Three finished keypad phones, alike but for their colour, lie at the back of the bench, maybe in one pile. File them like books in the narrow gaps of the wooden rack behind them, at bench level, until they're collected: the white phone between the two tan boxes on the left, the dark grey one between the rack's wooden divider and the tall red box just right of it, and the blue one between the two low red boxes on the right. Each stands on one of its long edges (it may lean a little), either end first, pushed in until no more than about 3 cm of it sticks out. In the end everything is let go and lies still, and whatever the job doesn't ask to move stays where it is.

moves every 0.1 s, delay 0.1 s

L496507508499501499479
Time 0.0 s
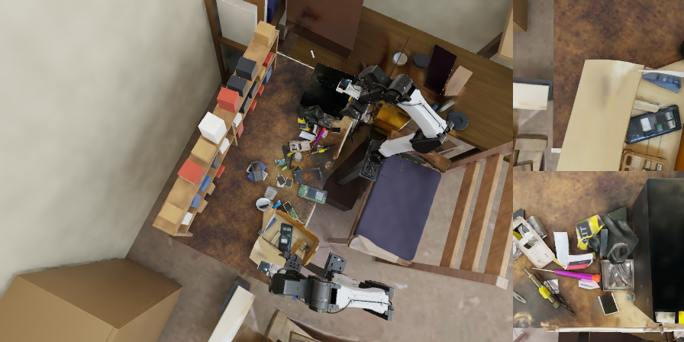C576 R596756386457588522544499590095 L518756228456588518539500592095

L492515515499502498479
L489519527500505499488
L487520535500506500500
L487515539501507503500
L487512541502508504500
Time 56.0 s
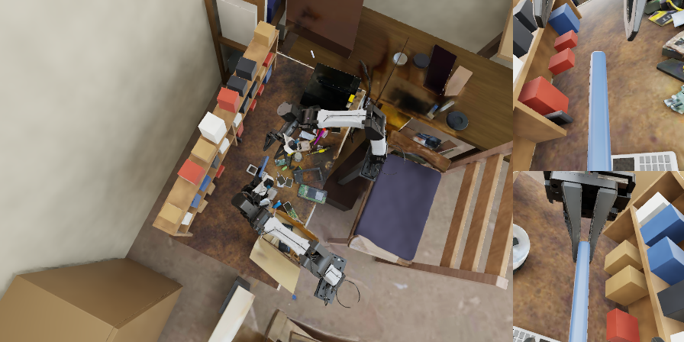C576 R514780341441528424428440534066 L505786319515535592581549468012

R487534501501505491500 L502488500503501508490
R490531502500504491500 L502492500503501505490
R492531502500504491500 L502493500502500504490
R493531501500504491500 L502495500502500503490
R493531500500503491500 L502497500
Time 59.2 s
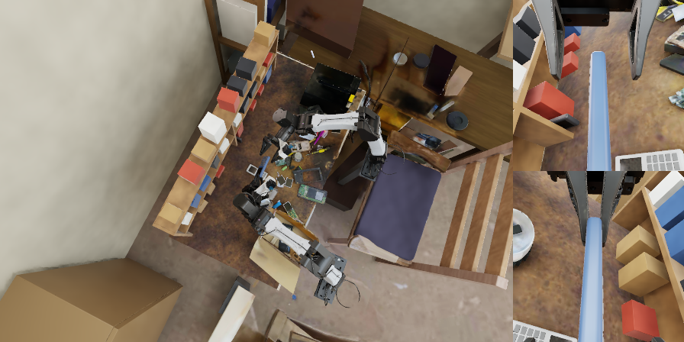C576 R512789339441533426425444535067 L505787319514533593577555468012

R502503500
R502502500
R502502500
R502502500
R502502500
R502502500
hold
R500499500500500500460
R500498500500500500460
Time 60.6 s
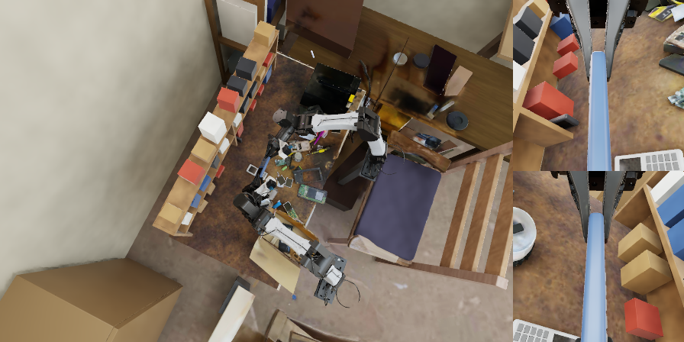C576 R512790339441533426424445536012 L506787319515534593577556468012

R501498499500500501490
R501498499
R501498499
R501498499
R501498499
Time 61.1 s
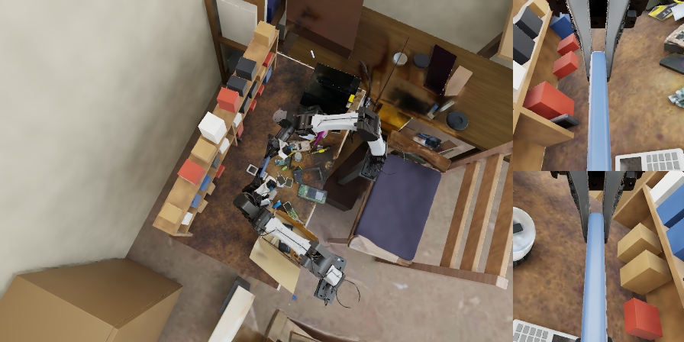C576 R512790339441533426425445536012 L506787319514534593576556468012

R501498500
R501498499
R501498500
R501498500
R501498499
R501498499
R501498500
R501498500
R501498500
R501498499 L499499500500500498540
R501498500 L499499500500500499540
R500497500 L500499500500501500540
R499495500 L501500500500502502524
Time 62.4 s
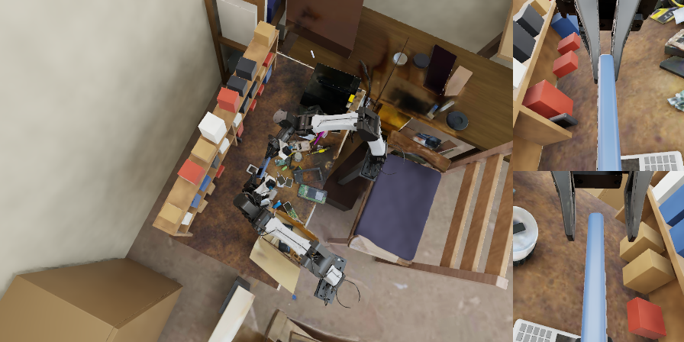C576 R512791339441534426424446536012 L506786319514533593579553469052

R499494501 L501500500500502503519
R499494501 L501501500500502503508
R499494501 L501502499500502503500
R499494501 L501502499500502503500
R499494501 L501502499500502504500
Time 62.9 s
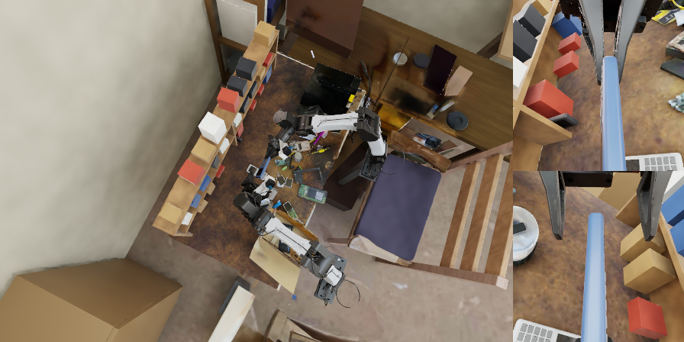C576 R513791339441534426424446536012 L505786319514533593580552469073

R497482502501500504490 L500497490501503504500
R494471504501501506490 L500492481501504504500
R495475514499507505490 L501490468500503499500
R497482525498512503490 L500493456498501494500
R498489522498511502490 L501502464497501494500
R499498532495516500490 L501510468495498489500
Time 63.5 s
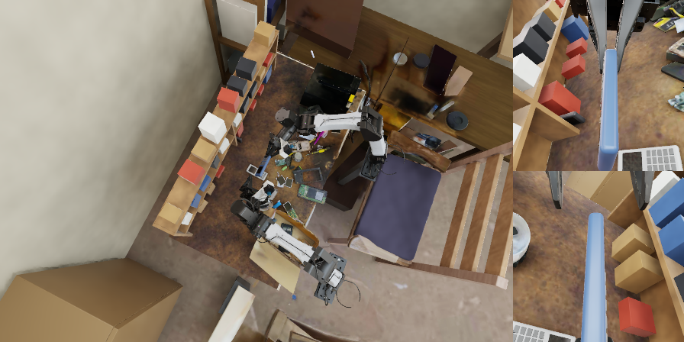C576 R513787341438532429426445539012 L503779311513531594581552472073

R499503540492521499490 L501516471494495484500
R502503548490526498490 L498518469492491479500
R501496553489528500490 L494516467491488477500
R500491554489529502490 L491514468491486477500
R502490553489528502490 L491516469490485476500
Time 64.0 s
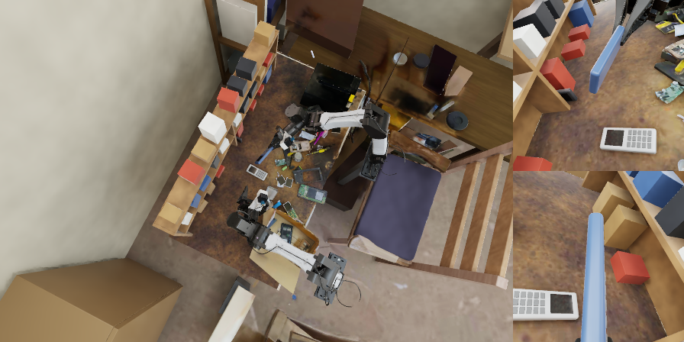C576 R517794354424532444435455562012 L501778301509533594592534479073

R499489539492521503490 L496518478492490481500
R500491540492521503490 L493516476492489481500
R502493543492523502490 L491513473491487480500
R502494536493519502490 L493511476492489485500
R503494542493521502490 L491506474492489485500
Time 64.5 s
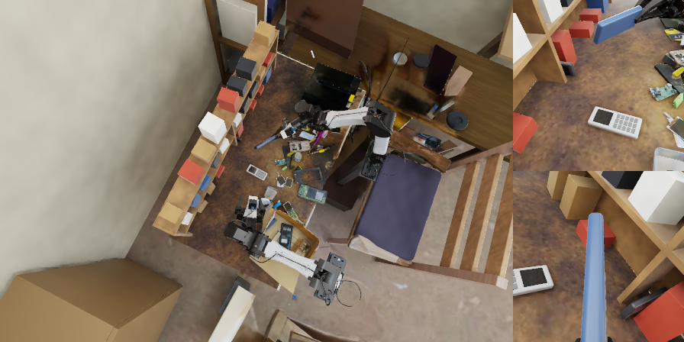C576 R520796367412530462453465581012 L497778293502537593599510494073

R504494545492523502490 L490502473493488484500
R504494536494519502490 L492503479494491487500
R505495541493521502490 L491509476493490485500
R505495544493523502490 L491515475492490482500
R508499551491526500490 L490519472491488479500
